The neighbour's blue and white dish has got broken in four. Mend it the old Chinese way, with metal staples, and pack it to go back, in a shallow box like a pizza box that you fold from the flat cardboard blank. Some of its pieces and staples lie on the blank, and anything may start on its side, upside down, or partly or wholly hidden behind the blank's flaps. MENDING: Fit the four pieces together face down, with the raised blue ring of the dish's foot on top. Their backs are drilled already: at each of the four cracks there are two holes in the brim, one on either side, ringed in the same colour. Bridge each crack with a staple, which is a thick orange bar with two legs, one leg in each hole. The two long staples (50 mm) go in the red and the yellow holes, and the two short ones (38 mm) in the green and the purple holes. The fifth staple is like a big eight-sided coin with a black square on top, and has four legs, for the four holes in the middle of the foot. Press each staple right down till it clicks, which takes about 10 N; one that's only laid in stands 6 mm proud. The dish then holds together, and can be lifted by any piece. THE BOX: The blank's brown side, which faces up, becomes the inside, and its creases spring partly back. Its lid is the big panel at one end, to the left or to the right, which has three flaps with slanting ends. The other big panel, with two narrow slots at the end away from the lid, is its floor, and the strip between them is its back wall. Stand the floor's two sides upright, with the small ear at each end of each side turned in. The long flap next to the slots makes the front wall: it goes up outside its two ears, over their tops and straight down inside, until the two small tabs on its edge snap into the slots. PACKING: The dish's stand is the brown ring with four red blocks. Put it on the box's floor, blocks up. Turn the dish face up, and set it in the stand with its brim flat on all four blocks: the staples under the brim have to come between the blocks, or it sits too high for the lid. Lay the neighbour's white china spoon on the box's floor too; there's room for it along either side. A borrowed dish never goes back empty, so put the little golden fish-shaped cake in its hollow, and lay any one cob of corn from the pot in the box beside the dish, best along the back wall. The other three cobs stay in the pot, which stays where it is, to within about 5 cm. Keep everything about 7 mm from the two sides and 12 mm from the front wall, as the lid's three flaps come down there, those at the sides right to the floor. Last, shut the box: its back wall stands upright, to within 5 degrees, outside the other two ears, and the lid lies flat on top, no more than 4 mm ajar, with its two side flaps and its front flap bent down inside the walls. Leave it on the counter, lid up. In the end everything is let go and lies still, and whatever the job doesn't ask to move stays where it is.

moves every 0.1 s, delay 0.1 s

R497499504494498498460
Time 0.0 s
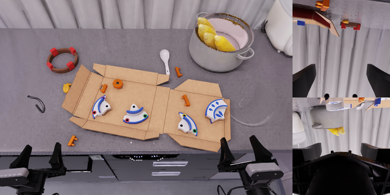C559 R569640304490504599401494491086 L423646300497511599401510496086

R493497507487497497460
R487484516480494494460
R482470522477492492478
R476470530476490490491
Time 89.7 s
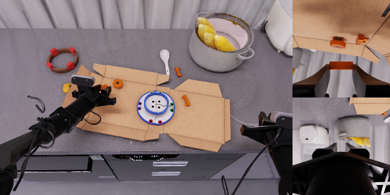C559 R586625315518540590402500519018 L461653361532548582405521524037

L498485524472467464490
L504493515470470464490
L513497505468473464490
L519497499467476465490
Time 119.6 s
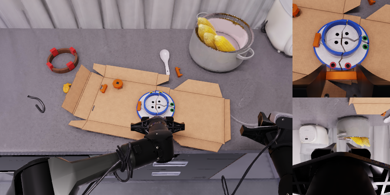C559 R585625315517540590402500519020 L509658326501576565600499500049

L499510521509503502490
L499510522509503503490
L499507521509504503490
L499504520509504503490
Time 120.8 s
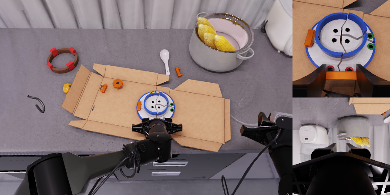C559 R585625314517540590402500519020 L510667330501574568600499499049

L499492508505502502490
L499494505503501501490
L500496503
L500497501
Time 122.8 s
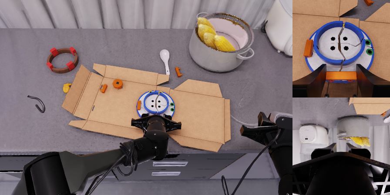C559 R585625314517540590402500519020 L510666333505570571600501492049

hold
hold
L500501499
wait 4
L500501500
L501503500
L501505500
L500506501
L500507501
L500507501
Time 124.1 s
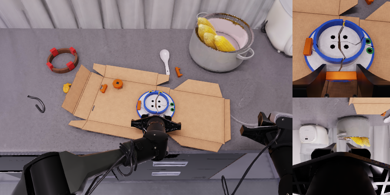C559 R585625314517540590402500519020 L510667333506571571600500492049

L500505501
L500505501
L500504501
L500504501
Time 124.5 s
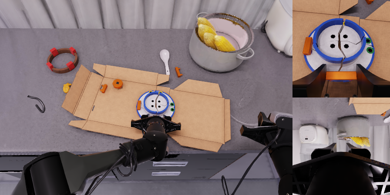C559 R585625314517540590402500519020 L510667333506570571600499492049

L500504501
L500504501
L500504500
L500503500
hold
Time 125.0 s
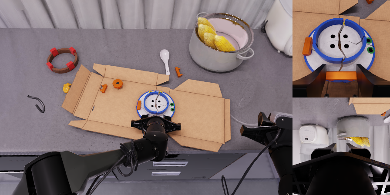C559 R585625314517540590402500519020 L510668333505570571600500492049

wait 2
L498504499499499501490
L495508497498498502490
L494514496497498502490
L493520495495497502490
L492526493494497503490
L491532491493497504490
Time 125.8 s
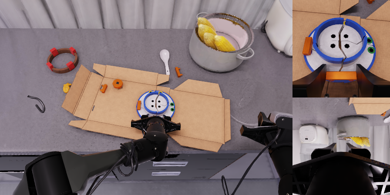C559 R585625314517540590402500519020 L509668333505570571600500493049

L490537489491497505490
L489543487490497506490
L487548486489497507490
L486554484487497507490
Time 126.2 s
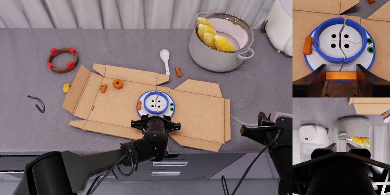C559 R585625314517540590402500519020 L509668333505570571600499494049

L486554484487497508490
L485554484487496508490
L485548484489497508490
L485548484489496507490
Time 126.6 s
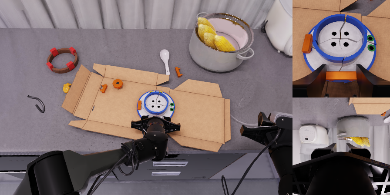C559 R585625314517540590402500519020 L509670333505571570600500493049

L488540486491497506490
L490531489493498505490
L493521492496498504490
L495511496499499503490
L497504498501500502490
L499497501502500501490
L498498501
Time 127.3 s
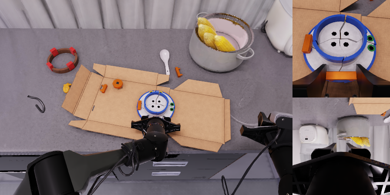C559 R585625314517540590402500519020 L509670333505571571600500493049

L498499500
L498499500
L498499500
L498499500
L498499500
L498499500
L498499500
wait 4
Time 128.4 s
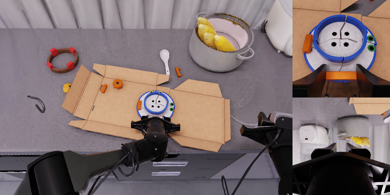C559 R585625314517540590402500519020 L509670333504571571600501493049

hold
hold
hold
R497472515502498500514 L500500500500500500514
R495444530505495500514 L500500500500500500510
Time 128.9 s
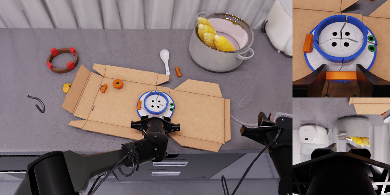C559 R585624315517540590402500519026 L509670333504570571600501494050

R489445552500492501508 L500499500500500500508
R483460566493490501500 L501497499
R476486573487489503500 L499487497500499498500
R474499574485489502500 L498477496500498496500
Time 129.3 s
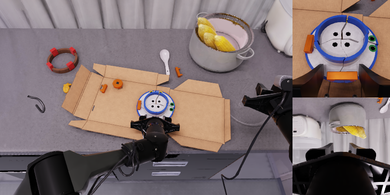C559 R581611336507546588400498509033 L508669333503570571600503493059

R470510571485490501500 L483462505499488484500
R466511567487490501500 L469450515498479473500
R463517562488491500500 L453446522497470464500
R462520558489492500500 L443449525496465459500
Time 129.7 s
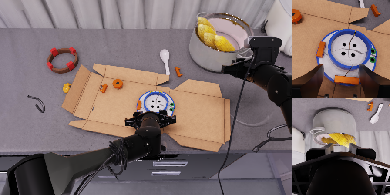C559 R572619359498561579400497500033 L502658335504570571599487507059

R459524552490492499500 L440454520497464456500
R458525547491493499500 L441456516498464454500
R458527538492493498500 L443459511500464453500
R459527532492494498500 L444461508501465452500
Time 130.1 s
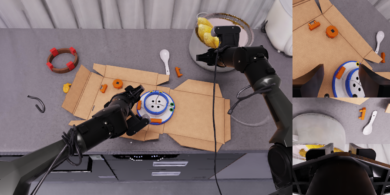C559 R557638381491575566400496491033 L477641341502569572568446550059

R462524523493494497500 L445464503502466451500
R466519518494495497500 L447465499504466451500
R471512511496496498500 L449468495506467451500
R474507508497496498500 L451470493507467451500
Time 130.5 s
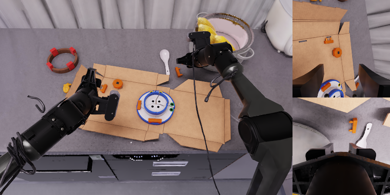C559 R545657390490583555401497485033 L454630339500566575511425565059

R479500503498497498500 L454474489509468450500
R482495500499497498500 L457476487511468450500
R487489497500498498500 L460479484513468450500
R490484495500498498500 L462481483514468451500
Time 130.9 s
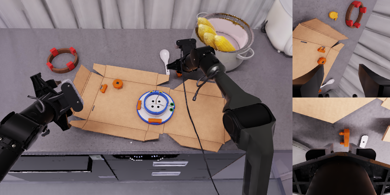C559 R539669392490587548402498483033 L434624331497560580450430551059

R494478494 L466486481516469451500
R497473493 L468489480518470451500
R499467493503499499500 L471494478520470452500
R499464494504499499500 L473497478521470453500
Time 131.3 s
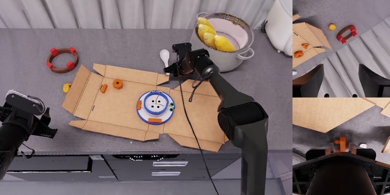C559 R538673392490588546402498482033 L421623320490553584413454519059

R499464494504499499500 L480501483519474459500
R499464494504499499500 L485504488518478465500
R499464494504499500500 L494498501514488477500
R500464494504499500500 L500491510512495487500
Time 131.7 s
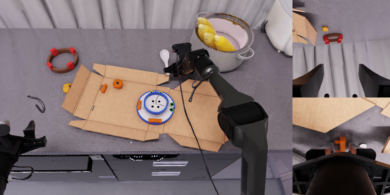C559 R538673392490588546402499482033 L412628308481547586402490483059

R500466495504500500500 L504486517510500493500
R500471496504500500500 L505484518509501495500
R500481498 L504484518509502497500
R500492499 L504484518509502497500
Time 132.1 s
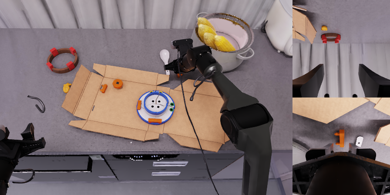C559 R537665391490587549402499481033 L412628307480545587402496480059

L504485517508502497500
L502487513507501499500
L501487509506501500500
L500488506505500500500
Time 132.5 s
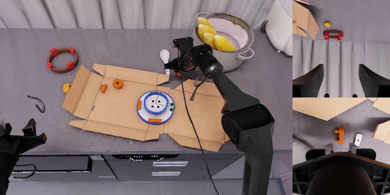C559 R537664391490587549402499481033 L413627311482542589402500481059

L500492503503500500500
L500496501
hold
hold
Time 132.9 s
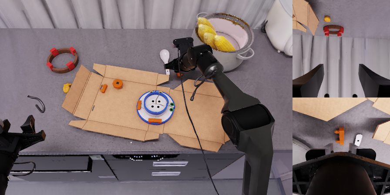C559 R537664391490587549402499482033 L413625311482540590402500481059

hold
R500506502
R499511503
R499511503
R499513504
R499513504
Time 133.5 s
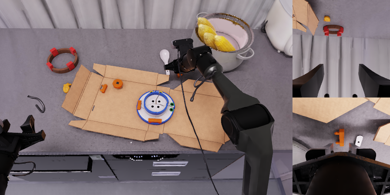C559 R537666391490587549402499482033 L413625311482540590402500480059

R499513504
R499513504
R499512504
R499512504
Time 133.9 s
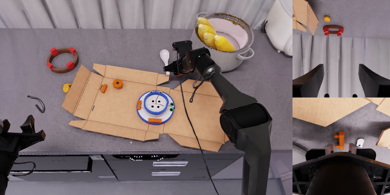C559 R537670392490587549402499482033 L413625311482540590402500480059

R500511504
R500508503
R500506502
R499504501
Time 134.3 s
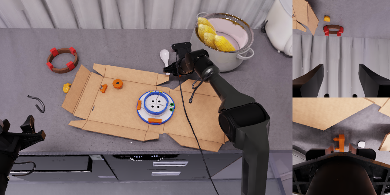C559 R537672392490587549402499482033 L413625311482540590402500480059

R499503501
R499503501
R500503502
R500502501
R500502501
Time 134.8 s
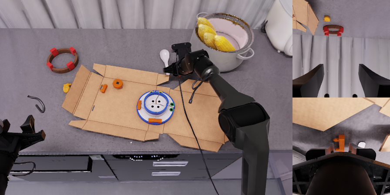C559 R537672392490587549402499482033 L413625311482540590402500480059

hold
hold
hold
R500499500500500500467
R500499500500500500467
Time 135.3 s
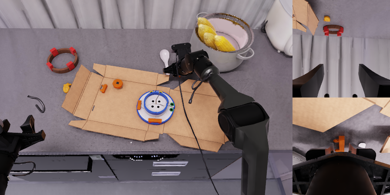C559 R537673392490587549402499482027 L413625311482540590402500480059

R500499500500500500481
R500499500500500500491
R500499500500500500491
R500500500500500500491
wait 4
R500492500
R500485500
R489468502503499501491
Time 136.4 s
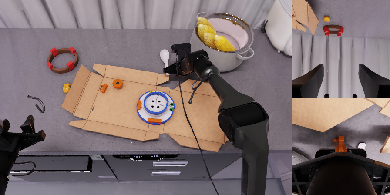C559 R537672392490587549402499482010 L412625311482540590402500480059

R478454504506499502491
R457446500508499504491
R441444495509498505491
R430449485508498506491
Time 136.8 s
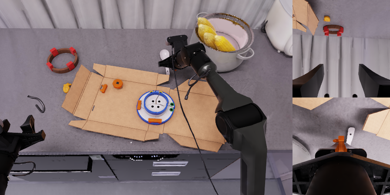C559 R529661394488584553402498480011 L412625311482540590402500480059

R426454478507499506491
R427462470505500506491
R429467465503500506491
R434479459501501505491
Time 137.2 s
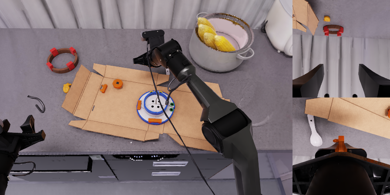C559 R503649386482580558403494478011 L412625311482540590402500480059

R437488454499501503491
R445501450497502500491
R451508448496502499491
R461513451496503497491
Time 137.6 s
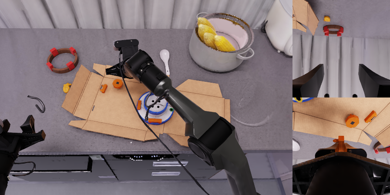C559 R481646369479580556403490477011 L412625311482540590402500480059

R469515454496503496491
R481518460497503494491
R489520465497503493491
R498521473497502492491
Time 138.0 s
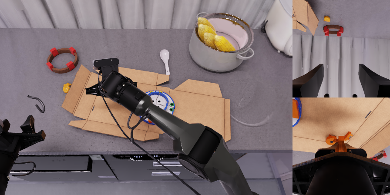C559 R469651353481584551403491479011 L412625311482540590402500480059

R503518479498502492491
R508515487499502492491
R510511491499502493491
R510505496500502494491
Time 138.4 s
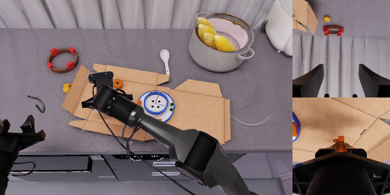C559 R467658345485586548402495479011 L412625311482540590402500480059

R510502499501502495491
R510502501501502495491
R509505502501501496491
R509514502501501496491
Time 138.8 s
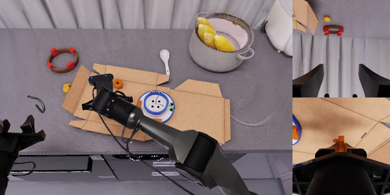C559 R467659344487587548402496480011 L412625311482540590402500480059

R508524502501501496491
R506524503502501497491
R505521504503501497491
R505513504503500497491
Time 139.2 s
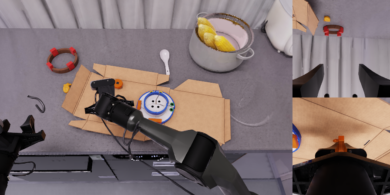C559 R468667344488587547402497481011 L412625311482540590402500480059

R506507503502500497491
R506503503502500497491
R506501503502500497491
R506501503501500497491
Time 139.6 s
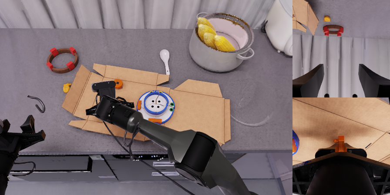C559 R468669344488587548402497481011 L412625311482540590402500480059

R507500503501500496491
R506500502501500497491
R505500501501501497491
R504501500
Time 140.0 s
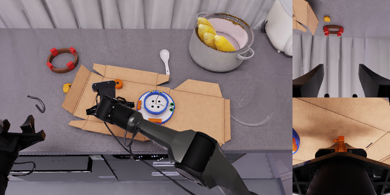C559 R469668345489587549402499481011 L412625311482540590402500480059

R503501499
hold
hold
hold
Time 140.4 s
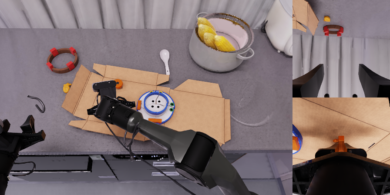C559 R470668345491587549402500481011 L412625311482540590402500480059

hold
R500503500
R500506500
R500508501
R499510501
R498508501
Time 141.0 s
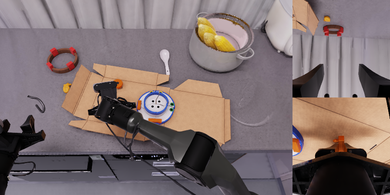C559 R471670345492587549402501482011 L412625311482540590402500480059

R497506501
R497505501
R497503501
R498502500
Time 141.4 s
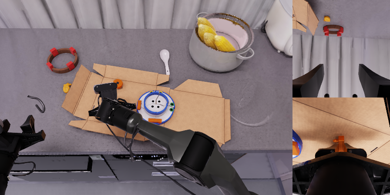C559 R470672345492587549402501482011 L412625311482540590402500480059

R498501500
R498501500
R498500501
R498500501
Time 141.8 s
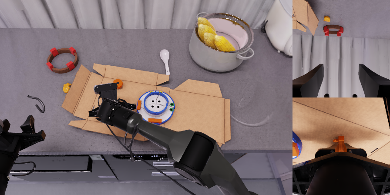C559 R470672345492587549402500482011 L412625311482540590402500480059

hold
hold
hold
hold
R500500500500499500514 L500500500500500500476
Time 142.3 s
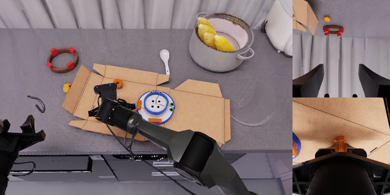C559 R470672345491587549402500482011 L412625311482540590402500480059

R500500499500499500510 L500500500500500500476
R500500499500500500507 L500500500500500500487
hold
hold
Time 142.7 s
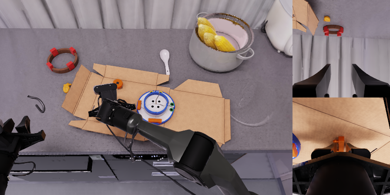C559 R470672345491587549402500482020 L412625311482540590402500480035

hold
R500498500 L502490504502501500500
R500496500 L504481507503501499500
R501486496 L517478526495504493500
R501477493500499500500 L528482544486506487500
R515463491496496502500 L541503555476507485500
